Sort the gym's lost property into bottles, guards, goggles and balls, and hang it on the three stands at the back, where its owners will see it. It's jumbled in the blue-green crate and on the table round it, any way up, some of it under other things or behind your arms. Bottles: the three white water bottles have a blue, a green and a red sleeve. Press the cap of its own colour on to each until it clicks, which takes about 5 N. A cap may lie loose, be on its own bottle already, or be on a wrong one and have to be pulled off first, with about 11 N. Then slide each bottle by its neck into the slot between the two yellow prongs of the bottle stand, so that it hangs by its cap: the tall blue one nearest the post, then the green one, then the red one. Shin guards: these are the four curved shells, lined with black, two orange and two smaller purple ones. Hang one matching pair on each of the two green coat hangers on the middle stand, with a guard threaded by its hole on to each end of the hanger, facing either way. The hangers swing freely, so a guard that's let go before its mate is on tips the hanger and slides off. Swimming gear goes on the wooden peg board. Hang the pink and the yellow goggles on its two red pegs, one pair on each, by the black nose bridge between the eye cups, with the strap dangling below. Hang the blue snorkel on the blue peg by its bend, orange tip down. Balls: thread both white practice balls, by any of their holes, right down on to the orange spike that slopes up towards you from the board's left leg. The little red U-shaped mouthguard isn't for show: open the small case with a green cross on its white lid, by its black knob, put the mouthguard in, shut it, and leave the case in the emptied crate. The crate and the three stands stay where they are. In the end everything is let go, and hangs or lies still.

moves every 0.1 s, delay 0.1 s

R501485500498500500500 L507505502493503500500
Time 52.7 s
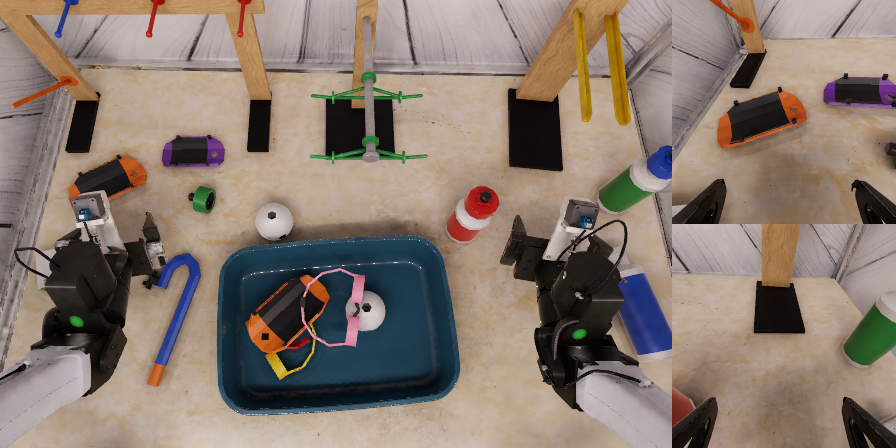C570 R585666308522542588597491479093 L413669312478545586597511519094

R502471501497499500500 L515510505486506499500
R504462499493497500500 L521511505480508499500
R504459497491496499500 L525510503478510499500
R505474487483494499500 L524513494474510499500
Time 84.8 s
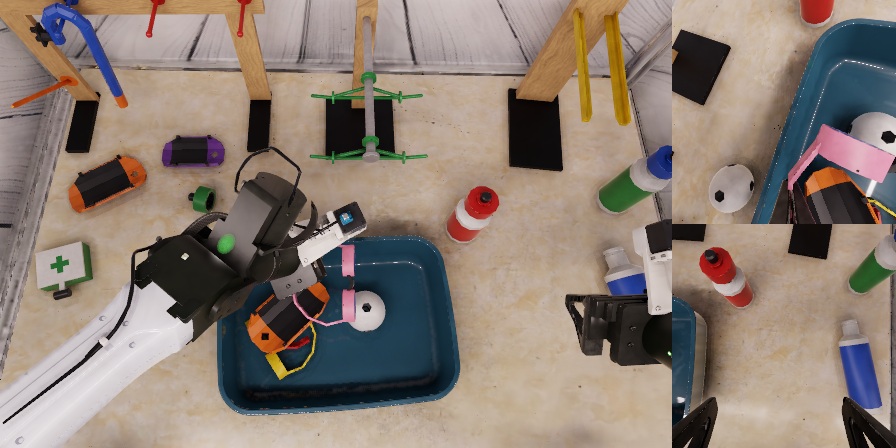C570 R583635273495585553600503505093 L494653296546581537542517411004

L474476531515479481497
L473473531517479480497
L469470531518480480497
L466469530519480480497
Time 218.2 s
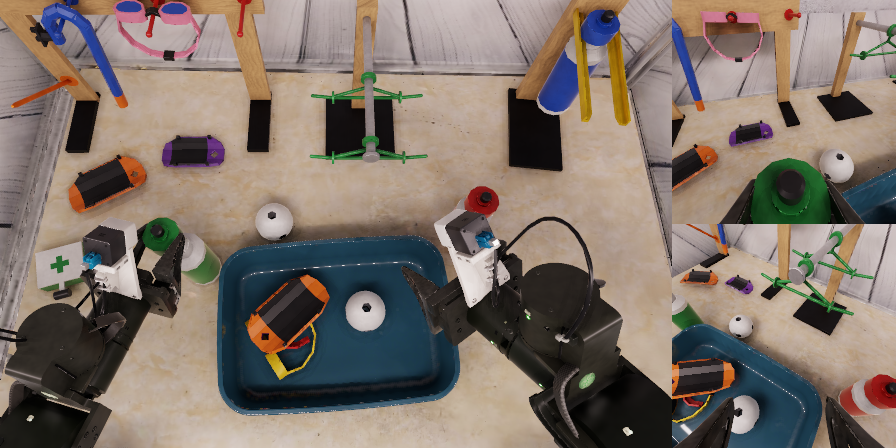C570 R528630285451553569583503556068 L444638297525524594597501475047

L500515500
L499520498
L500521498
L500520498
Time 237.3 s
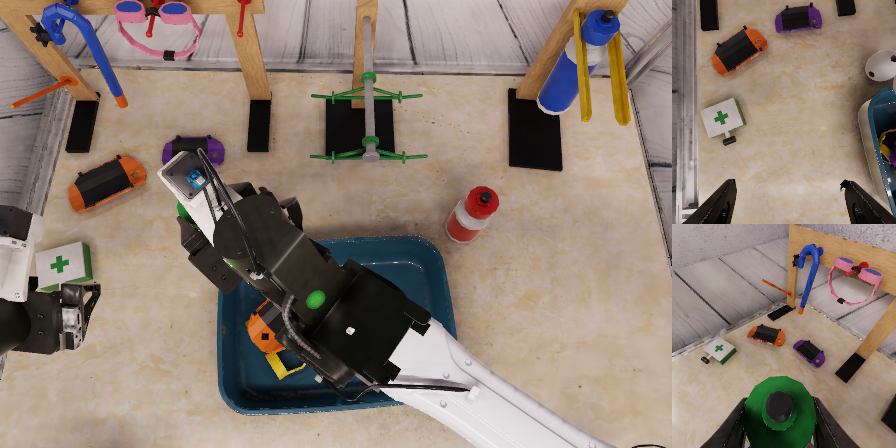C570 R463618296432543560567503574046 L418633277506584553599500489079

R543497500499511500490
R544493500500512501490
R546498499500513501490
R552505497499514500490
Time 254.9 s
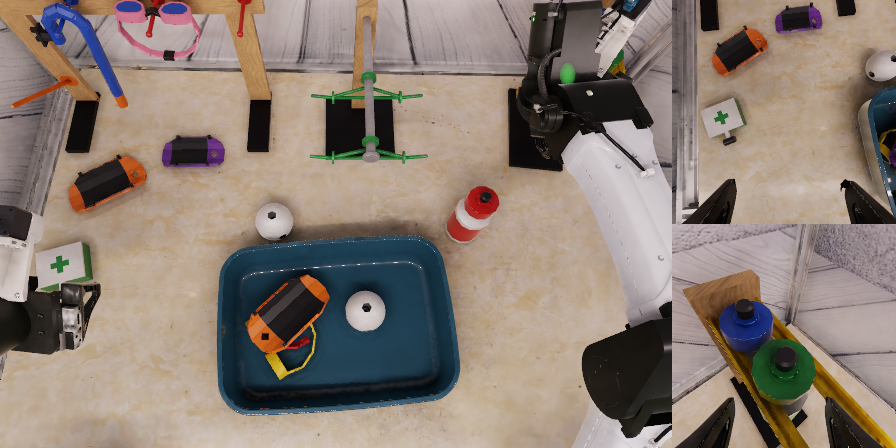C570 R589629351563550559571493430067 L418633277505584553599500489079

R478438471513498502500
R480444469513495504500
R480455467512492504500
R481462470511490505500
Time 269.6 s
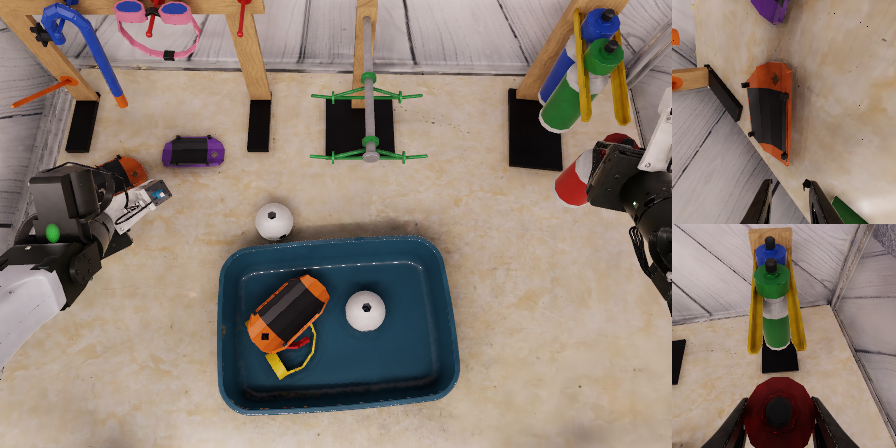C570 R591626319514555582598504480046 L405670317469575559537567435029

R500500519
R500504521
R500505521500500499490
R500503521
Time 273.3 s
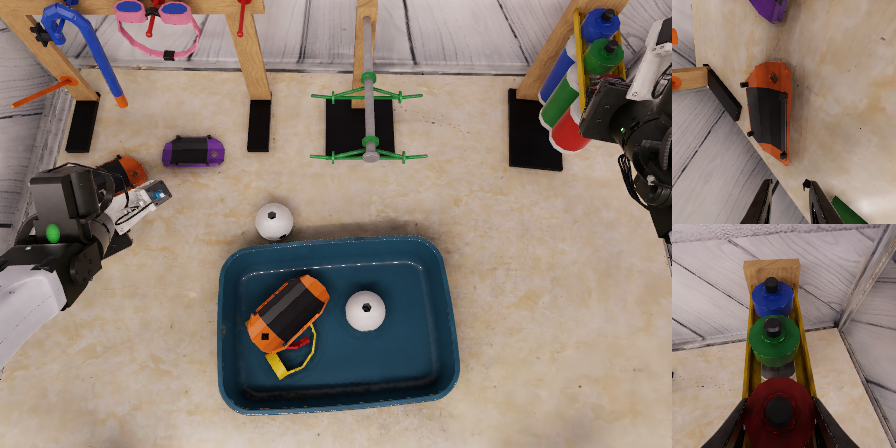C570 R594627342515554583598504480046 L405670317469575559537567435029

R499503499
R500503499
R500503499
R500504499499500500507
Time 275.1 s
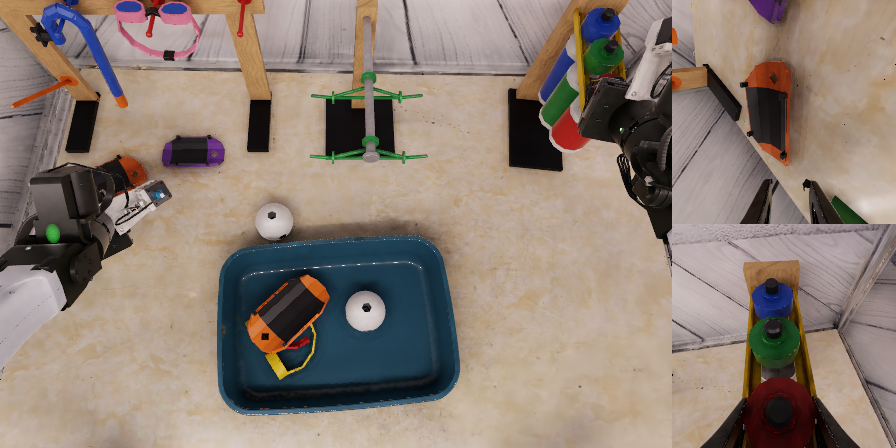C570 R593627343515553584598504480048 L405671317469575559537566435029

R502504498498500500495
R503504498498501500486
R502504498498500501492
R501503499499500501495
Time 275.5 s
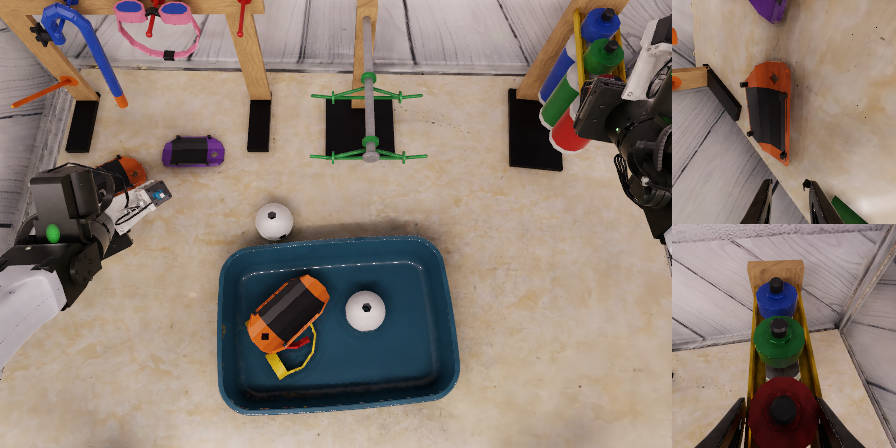C570 R593627343515553583598503480051 L405671317469575559537566435029

R500503499499500501495
R501503499499500501495
R501503499499500501506
R501503499
R501501499499500501514
R501498498
R501498499499500500496
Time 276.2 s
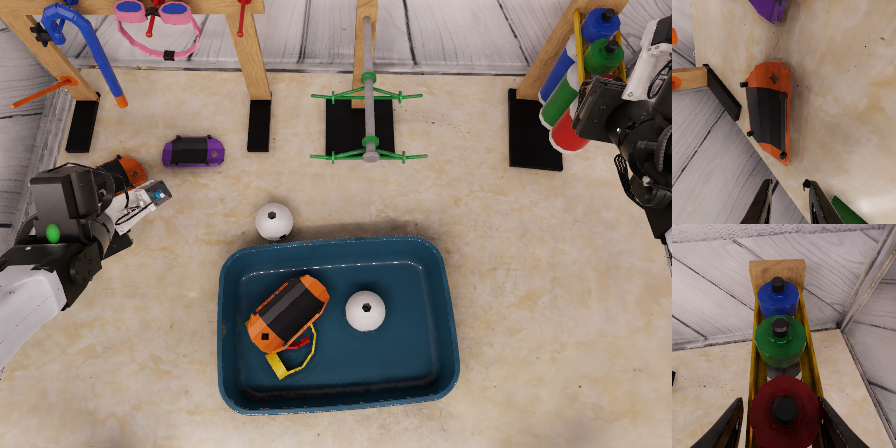C570 R592627343513553584598504482059 L405671317469575559537566435029

R504498498498502499490
R502498499499501499495
R499497499
R499497500
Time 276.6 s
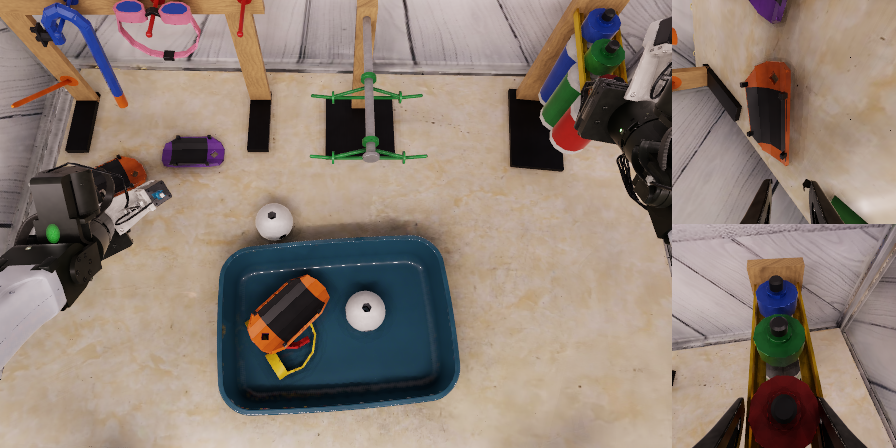C570 R593627342514554583598504481053 L405671317469575559537566435029

R499497500
R497488491499500499514
R495479483500500499514
R495468473500501499508
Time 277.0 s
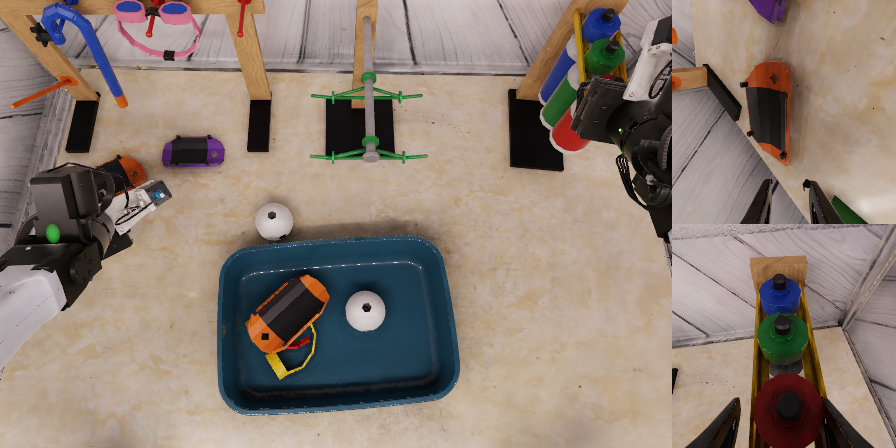C570 R592627342512555583598504482062 L405671317469575559537566435029

R498456464
R486453463502496498500
R475453466503490497500
R476460477504490497500
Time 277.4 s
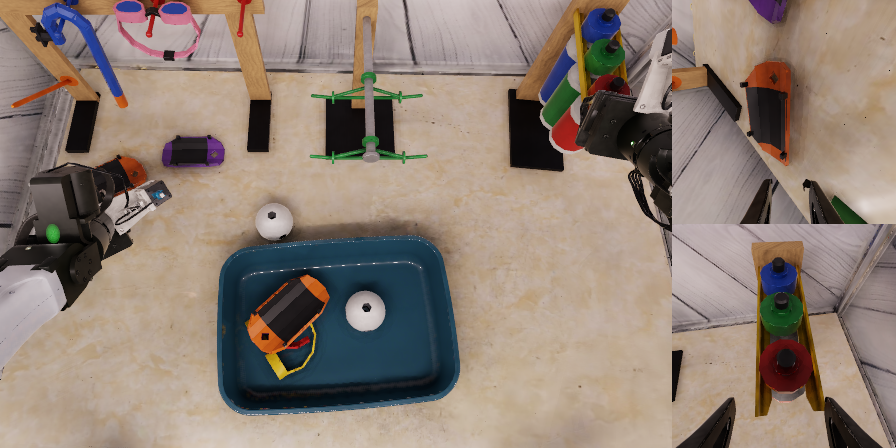C570 R591623332513561578598502482066 L405671317469575559537566435029

R465470482502484496505
R458476484501480495505
R464477487503482496500
R461475486504480496500
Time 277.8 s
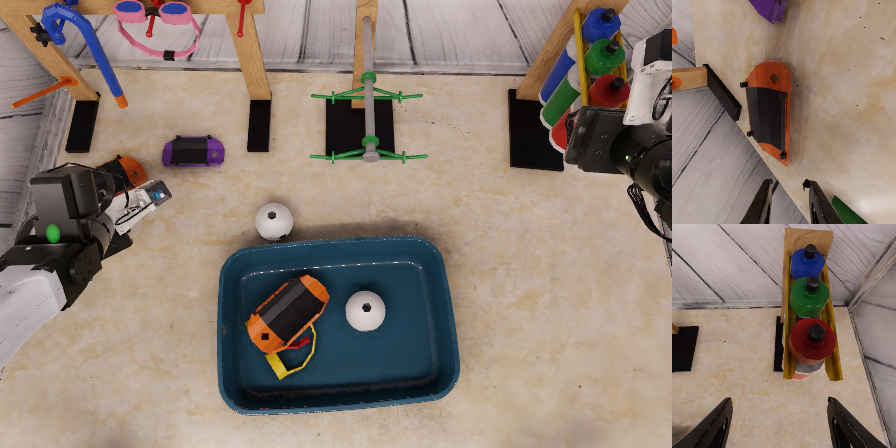C570 R582622326506566575600498494071 L405671317469575559537566435029

R460474484504478496500
R453477482504475496505
R449479480503472496505
R450481479503471496505
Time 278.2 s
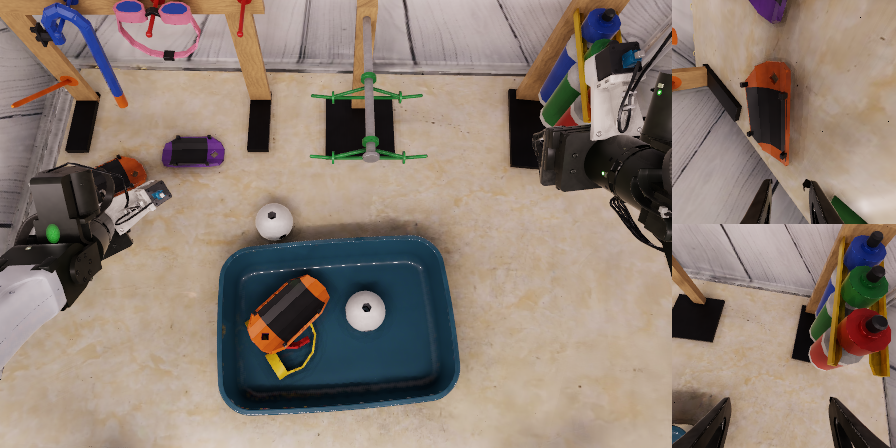C570 R572624322495571570599495513074 L405671317469575559537566435029

R451483478503471496500
R452483478504471497500
R452483477505471497500
R453484476505470498505
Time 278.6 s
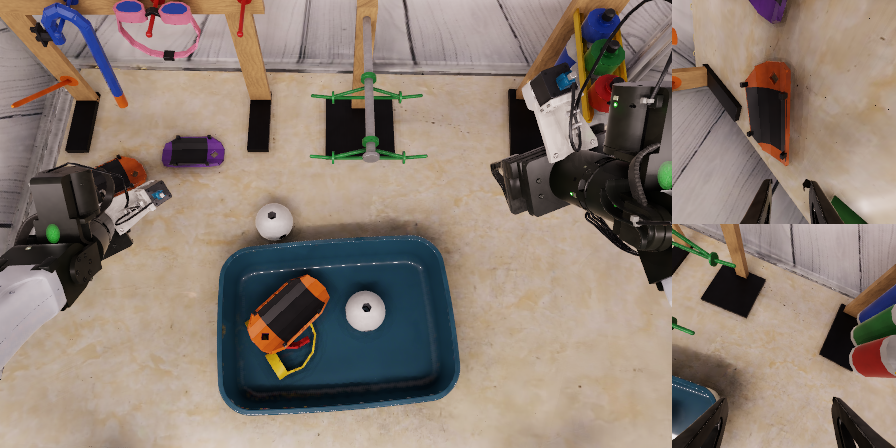C570 R559627316481577561592493538077 L405671317469575559537566435029

R453485475505470498505
R454489474505470498505
R455491474505470498500
R456493475505470498500
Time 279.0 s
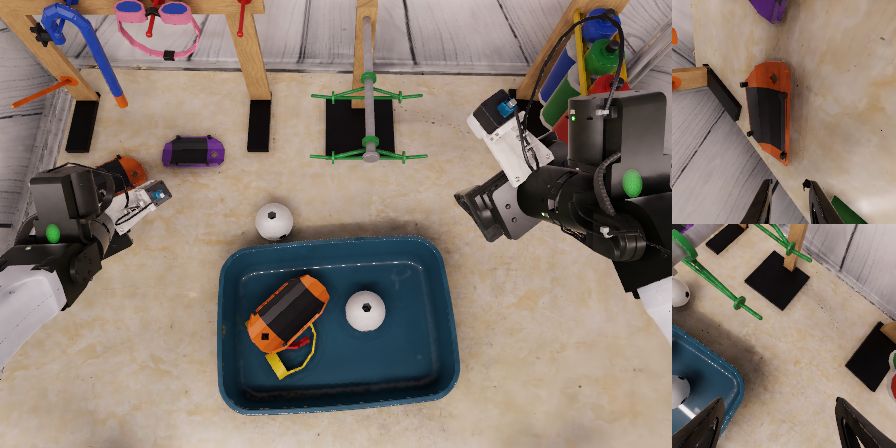C570 R546629309469580552579491561083 L405671317469575559537566435029

R457497475504470498500
R458501476504470498505
R458505478504470498505
R459509481504470498505
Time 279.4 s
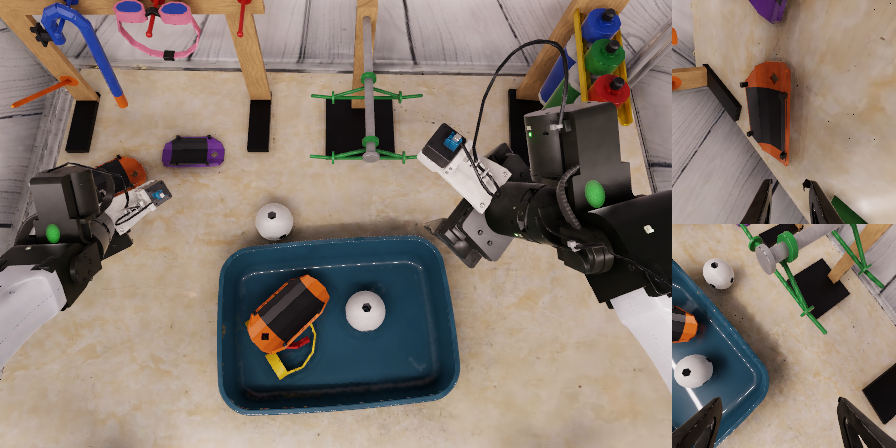C570 R535630302460582542559488580087 L405671317469575559537566435029

R460513482503470497500
R461513484502470497500
R461512485503470497500
R461507488504470497500
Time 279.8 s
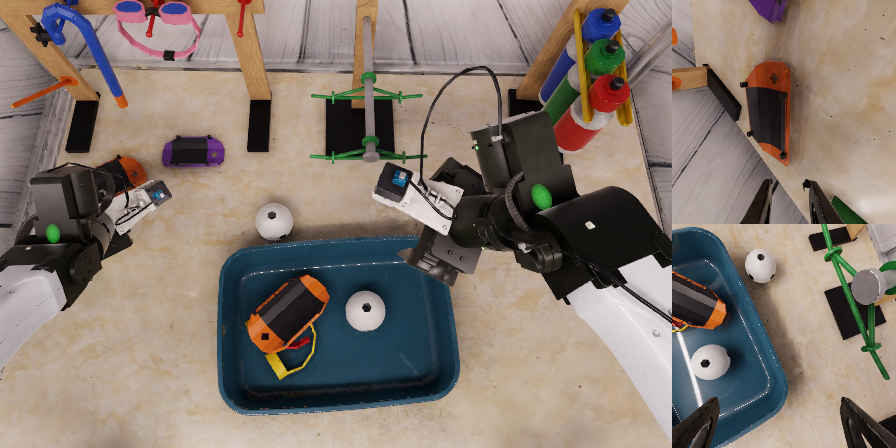C570 R525637297456585529535487593090 L405671317469575559537566435029

R461502491505470498500
R462499492505470499500
R464500491504471500500
R465501489502470500500
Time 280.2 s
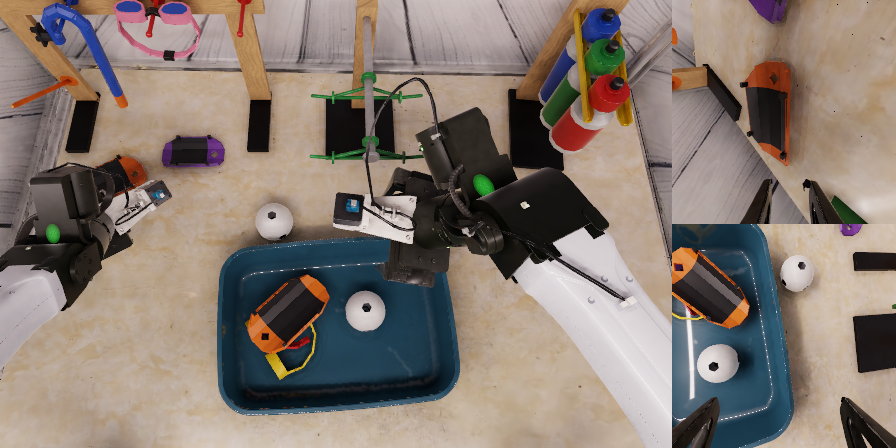C570 R515642296456588517509485599090 L405671317469575559537566435029

R465501488501470500500
R465501487500470501500
R467503485499470501500
R468504482498470501500
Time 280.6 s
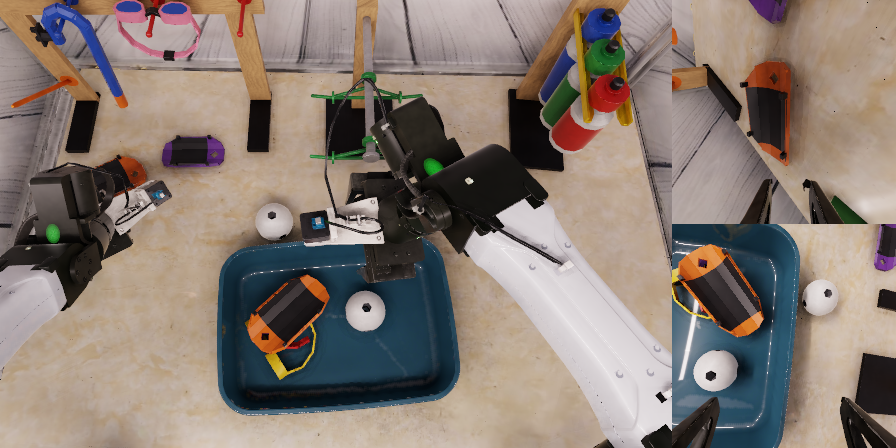C570 R506645295457590506482486597090 L405671317469575559537566435029

R469505480498469502500
R470507477497469502500
R472509475495469503500
R472512472494470503500
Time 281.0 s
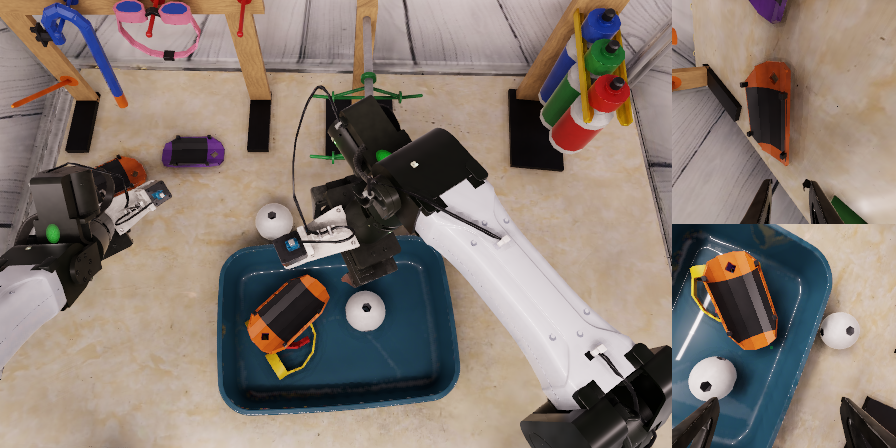C570 R498649293460591492456488589090 L405671317469575559537566435029

R474514470493471503500
R481509473494478503500
R485508476495484504500
R488507479496490504500
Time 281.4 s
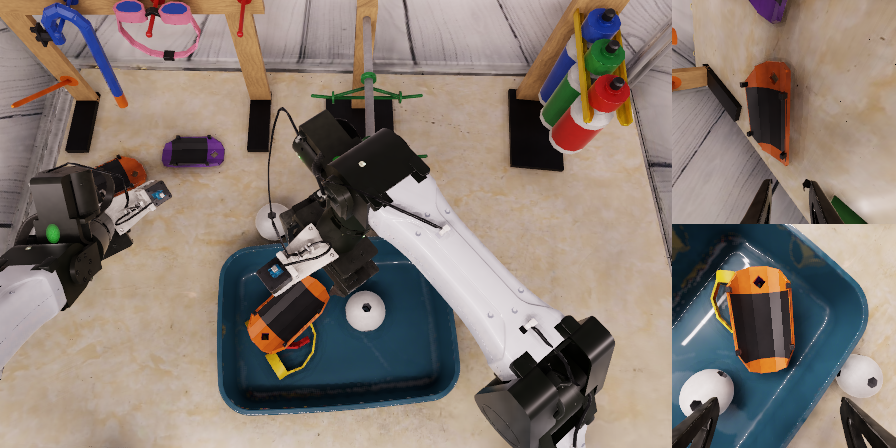C570 R492656288465591479436493577090 L405671317469575559537566435029

R488508481496493504500
R487509482497494504500
R485505486498494506500
R485503488498495506500
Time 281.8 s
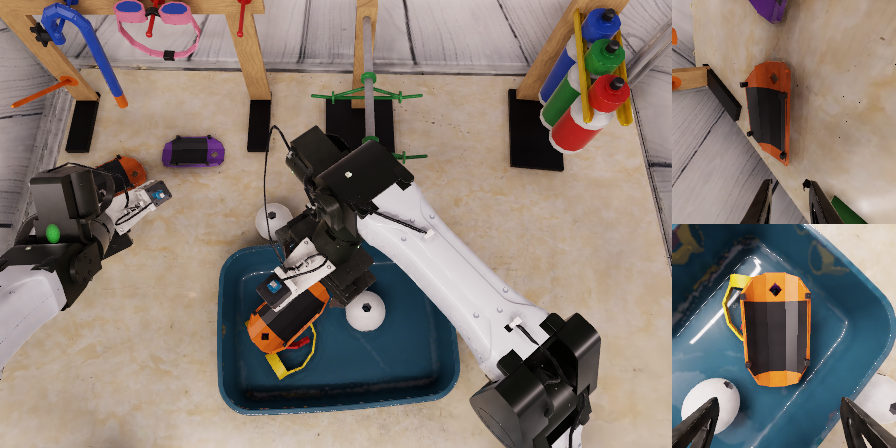C570 R491660284468591474432497573090 L405671317469575559537566435029

R486501490499496506500
R487503489498496505500
R488505488498496505500
R488503488498496505500
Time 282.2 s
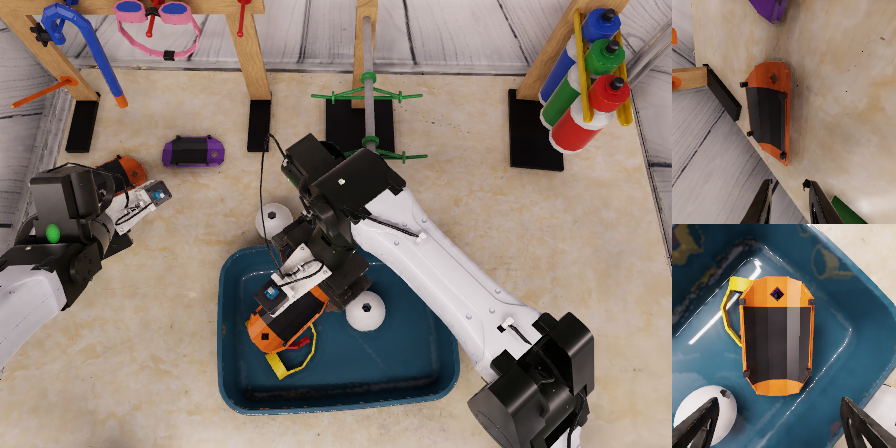C570 R490662283468591473431497572090 L405671317469575559537566435029

R489501490498496505500
R489497492499497505500
R489496492499497505500
R490496492498497505500
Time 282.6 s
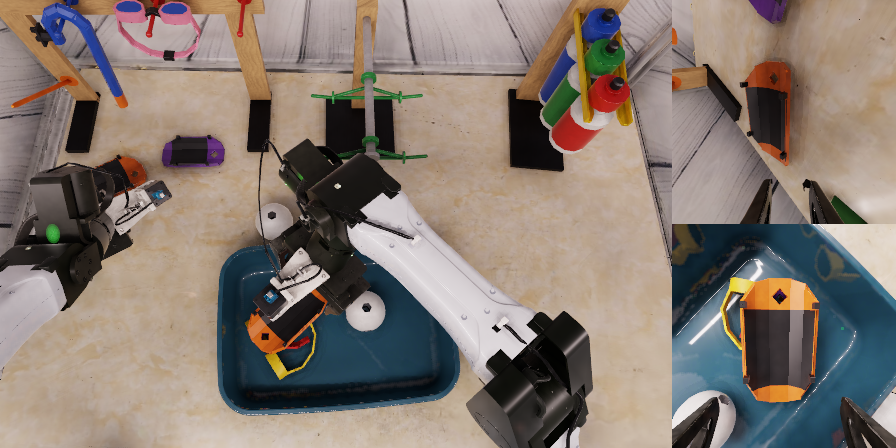C570 R489663282468591472430497571090 L405671317469575559537566435029

R490496492498498505500
R491496492498498505500
R492497493499498504500
R495497495499498503500
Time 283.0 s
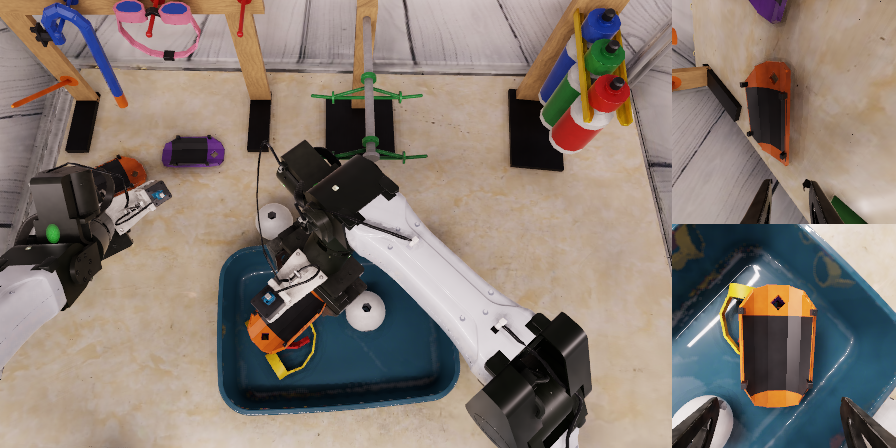C570 R488663281466590471429496570090 L405671317469575559537566435029

R497496498
R499496500
R500497501
R501497501
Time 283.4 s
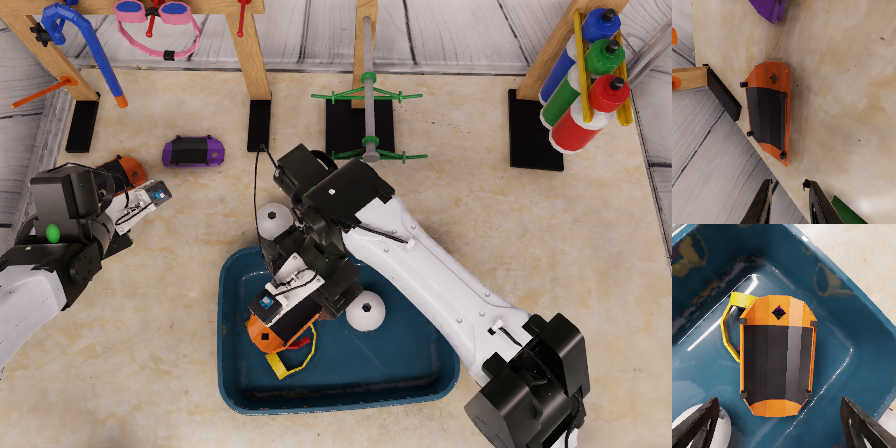C570 R487663280465589469428495569090 L405671317469575559537566435029

R501497501
R501497501
R501497501
R501497501
R501498501
R501497501
R501498501
R500498501
R500498501
R497509495500501498500 L496510509500500501491
R495518491500502497500 L493518515500500502491
R493524488500502495500 L492524521500500503495
R494520490501502496500 L492516519501500503500
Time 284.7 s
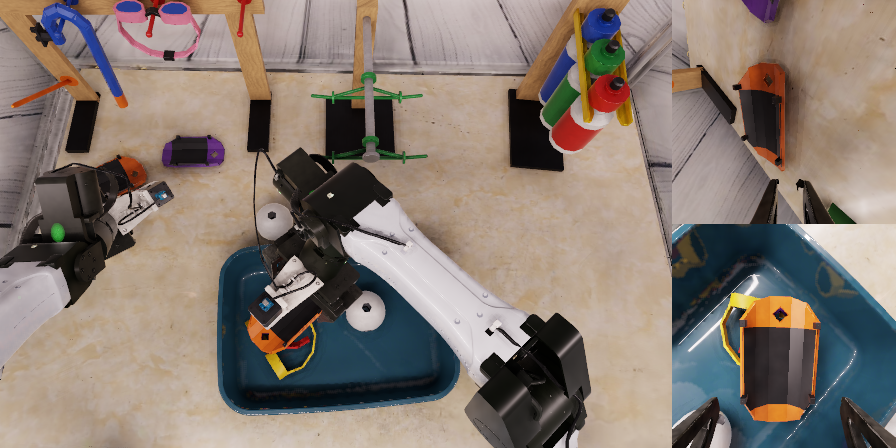C570 R486666278466589469428497570090 L404675318469576557537565434020

R493517495502502498500 L490506521504500503500
R495517498502502498500 L489499522505500503500
R495516499502502498500 L489501522505500503500
R494514498 L490505519503501503500
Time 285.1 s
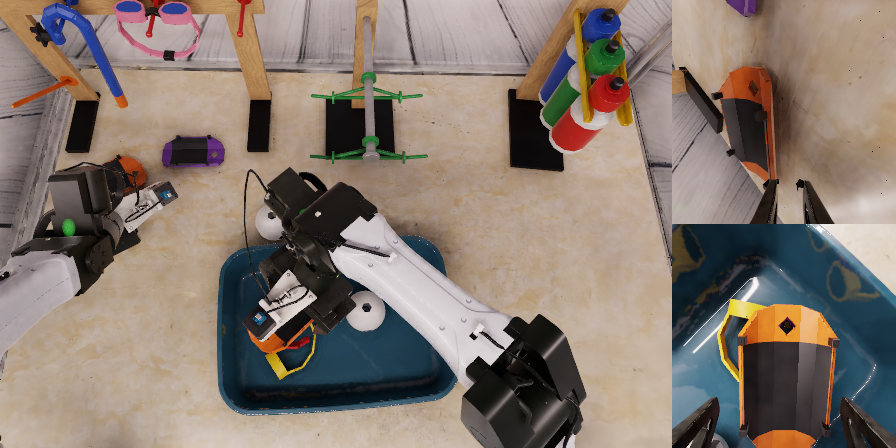C570 R485671275467589469428498570090 L403680321468576557537565433020

R495514497 L492505516503501502500
R496514497 L492503516503501502500
R497514497 L493502516503501502500
R498515497 L493502516503501502500
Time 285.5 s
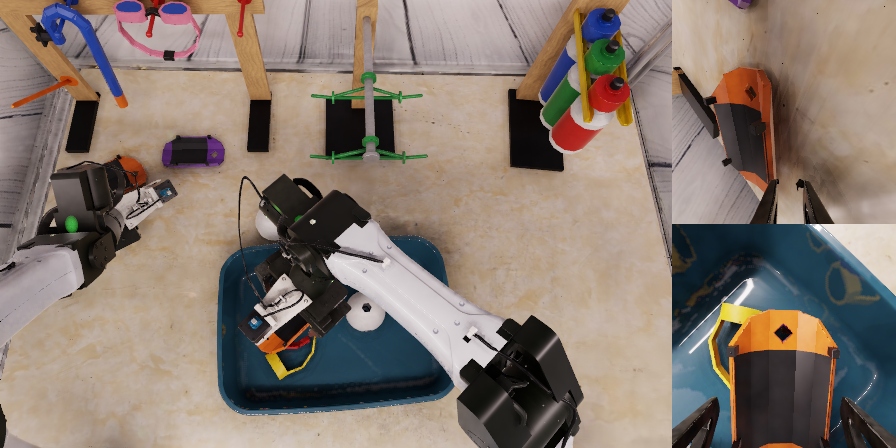C570 R483673275467589470429497570090 L402683323468576557536565434020

R498515496 L494502515502501502500
R499513498 L495501513
R499510498 L496500511
R500509499 L496500508
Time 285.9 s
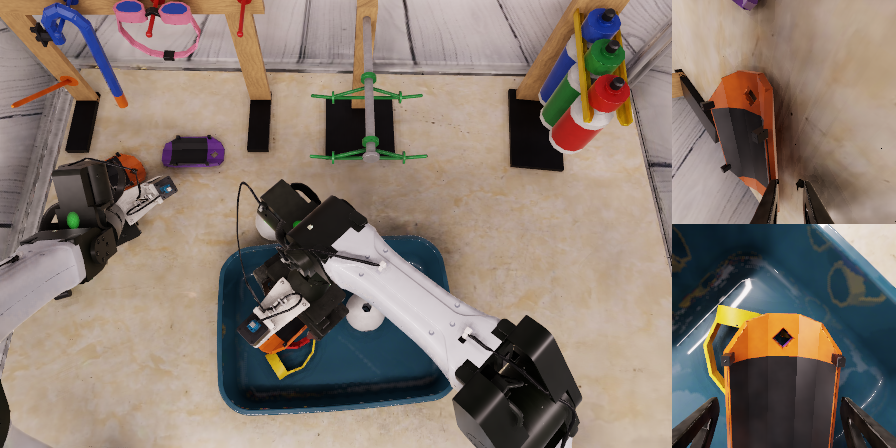C570 R482674274467589470429497570090 L401683325467575557536566434020

R501509498 L496500507
R501509498 L496500507
R501509498 L497500506
R501508498 L498500504
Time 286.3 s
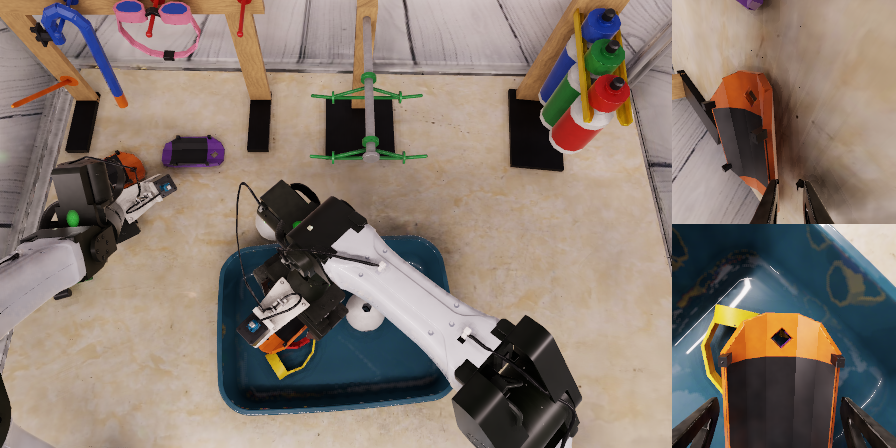C570 R482675274467590470429497570090 L400683327467575558535567434020

R501507499 L499500502
R501505500
R500504500
R500503500
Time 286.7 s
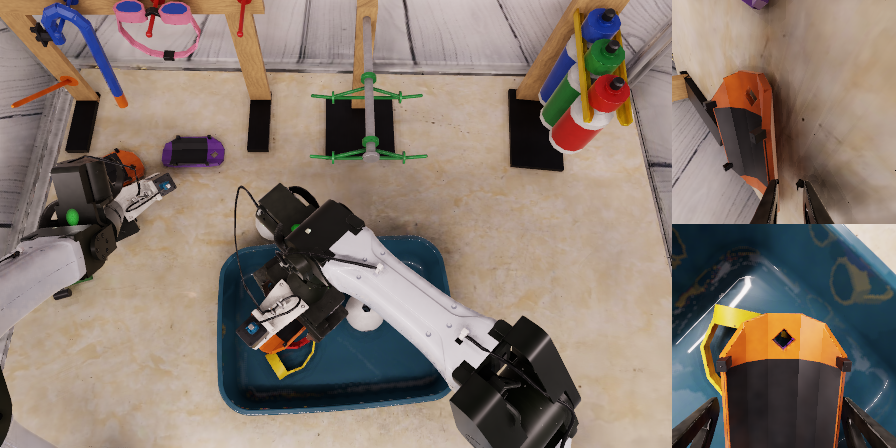C570 R482676274468590471429498571090 L400683327467574559534567435020

R500503500
R500503500
R500503500
R500503500
R500503500
R500502500
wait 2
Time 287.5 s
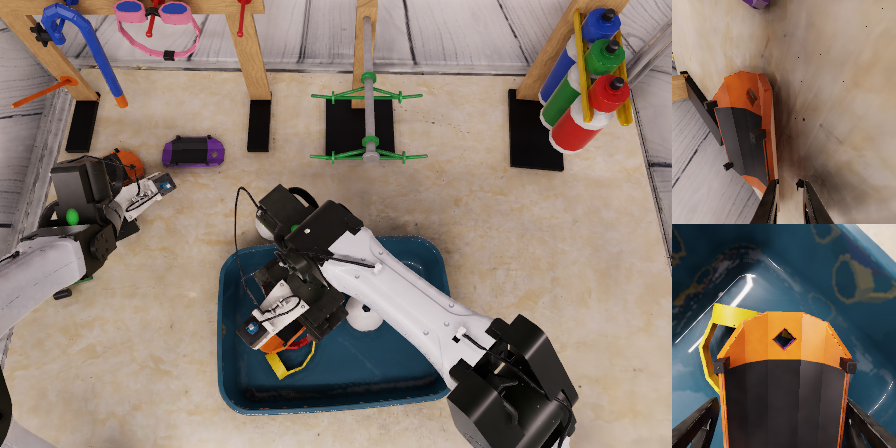C570 R482677274469590470429499571090 L400683327467574559534567435020

hold
hold
R500499500500500500469 L504494497500500499507
R499499500500500500469 L507487495500500499507
R499499500500500500483 L503482499499501499510
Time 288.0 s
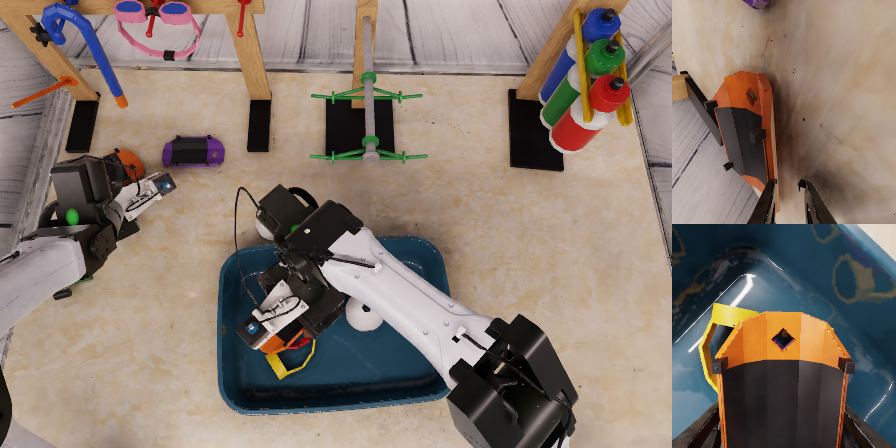C570 R482677274469590470429499571075 L400683327467574558534567434025

R500499500500500500488 L499476503499501499506
R500499500500500500488 L498476504
R500499500500500500488 L500480501
L502487496
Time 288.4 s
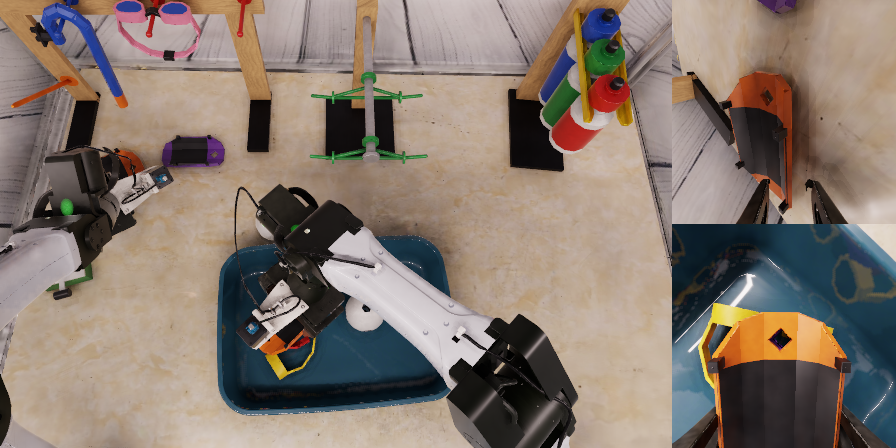C570 R482677274469590470429499571073 L399680329467575558535566434032

L503489496
R500490501 L502488498
R501483501 L502487499
R501482501 L502488499
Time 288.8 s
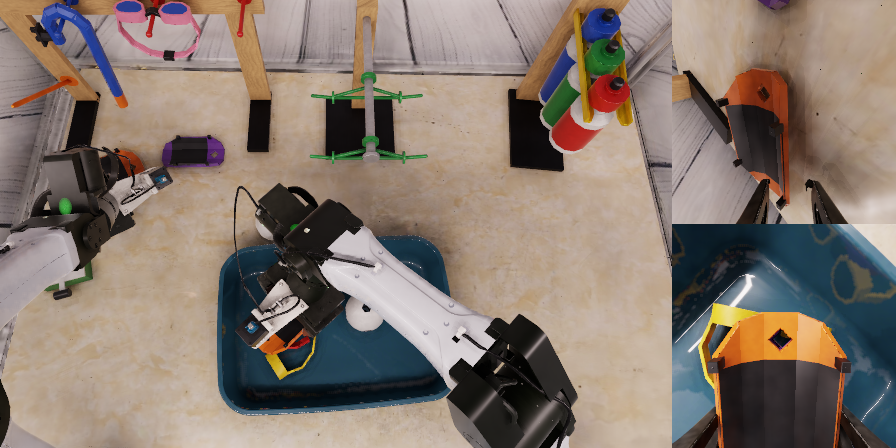C570 R482676274468590471429498571073 L399680328467576557535565433032

R503483499 L502491500
R504485497 L501498499
R504484498 L501502499
R504485498 L501503499
